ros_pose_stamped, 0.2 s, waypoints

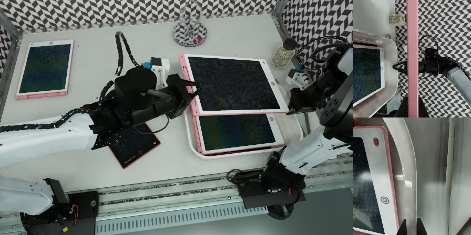R 198 -420 62, 2 22 -98, -1 -98 -22, 7. L 205 -103 243, 42 -87 -26, -1 -29 96, 6. Camera -109 -5 704, 46 -6 -89, -13 -99 0
right_pose: {position: {x: 0.1985, y: -0.4204, z: 0.0616}, orientation: {x: -0.994, y: 0.004, z: -0.010, w: 0.110}}
right_gripper: {position: 0.0073}
left_pose: {position: {x: 0.2049, y: -0.1028, z: 0.2428}, orientation: {x: 0.784, y: 0.125, z: 0.173, w: 0.583}}
left_gripper: {position: 0.0063}

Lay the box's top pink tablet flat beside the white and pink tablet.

right_pose: {position: {x: 0.1831, y: -0.4145, z: 0.0516}, orientation: {x: -0.992, y: 0.007, z: 0.024, w: 0.123}}
right_gripper: {position: 0.0000}
left_pose: {position: {x: 0.2295, y: -0.0693, z: 0.2409}, orientation: {x: 0.779, y: 0.181, z: 0.203, w: 0.565}}
left_gripper: {position: 0.0000}
